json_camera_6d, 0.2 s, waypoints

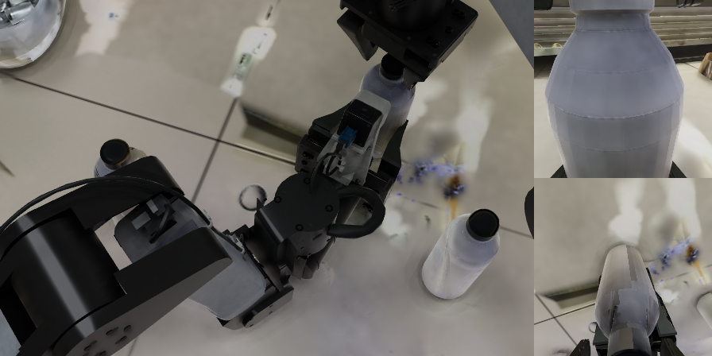R 120 -109 708, 0 43 90, 76 59 -28, 49. L 119 -64 796, 52 -76 39, 85 48 -21, 53. Camera 751, 0 -42 -91
{"right": {"position": [0.120, -0.109, 0.708], "rotation": [0.652, -0.685, 0.324, 0.758, 0.588, -0.281], "gripper": 0.049}, "left": {"position": [0.119, -0.064, 0.796], "rotation": [0.025, -0.444, -0.896, 0.853, 0.477, -0.213], "gripper": 0.053}}

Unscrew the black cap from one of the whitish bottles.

{"right": {"position": [0.121, -0.108, 0.709], "rotation": [0.652, -0.688, 0.319, 0.758, 0.588, -0.282], "gripper": 0.048}, "left": {"position": [0.119, -0.064, 0.796], "rotation": [0.024, -0.444, -0.896, 0.854, 0.475, -0.212], "gripper": 0.013}}
